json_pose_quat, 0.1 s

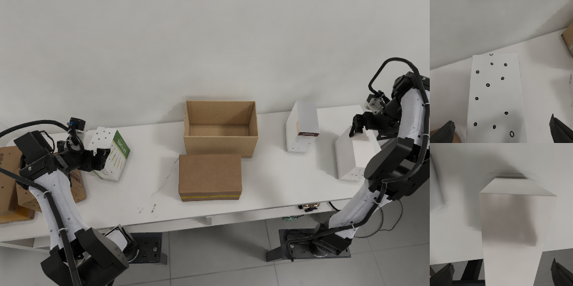R 327 -489 173, -1 4 -100, -13 -99 -4, 90. L 280 405 201, 69 -19 -70, -24 -97 2, 91. Camera -83 45 920, 46 -3 -89, -3 -100 2
{"right": {"position": [0.327, -0.489, 0.173], "rotation": [0.021, -0.998, 0.063, 0.004], "gripper": 0.090}, "left": {"position": [0.280, 0.405, 0.201], "rotation": [0.057, 0.916, -0.107, 0.382], "gripper": 0.091}}

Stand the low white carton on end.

{"right": {"position": [0.325, -0.503, 0.179], "rotation": [0.003, -0.997, 0.073, 0.002], "gripper": 0.092}, "left": {"position": [0.276, 0.413, 0.197], "rotation": [0.043, 0.922, -0.092, 0.375], "gripper": 0.092}}
